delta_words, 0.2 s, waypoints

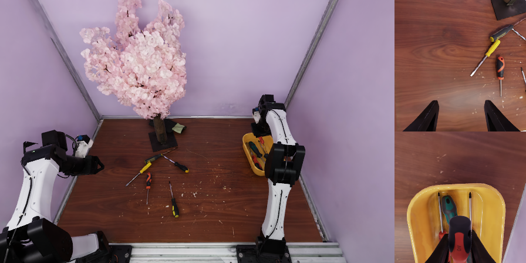R 317 740 631, 9 96 25, 98 -13 13, 23. L -417 669 398, 16 89 42, 98 -18 -1, 55. Camera 860, 0 75 66, 100 0 0

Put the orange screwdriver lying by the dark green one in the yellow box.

R right 38 down 10 away 19 ccw 8 tipright 1 close 23 L right 0 tipaway 0 open 1
